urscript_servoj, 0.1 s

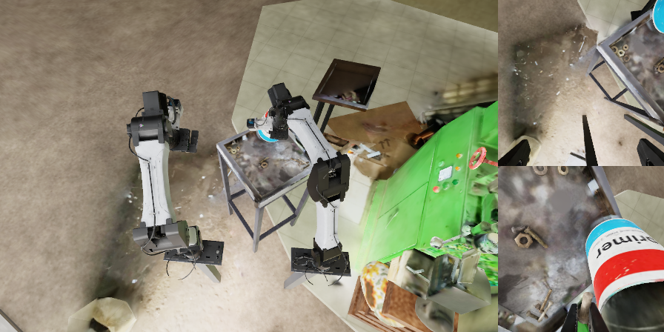R joints 24 118 115 -67 1 -69, 434 -32 173, 33 14 -93, 94 3 33, 11. L joints 13 76 97 -85 7 12, 268 271 302, 47 -1 -88, -1 -100 1, 95. Camera -191 20 988, 50 3 -87, 8 -100 1
servoj([0.4270, 2.0568, 2.0153, -1.1704, 0.0143, -1.1998]) # right
rq_move(226) # right
servoj([0.2354, 1.3225, 1.6945, -1.4760, 0.1260, 0.2071]) # left
rq_move(0) # left

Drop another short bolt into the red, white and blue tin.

servoj([0.3740, 2.0219, 2.0039, -0.9830, 0.0108, -1.3548]) # right
rq_move(237) # right
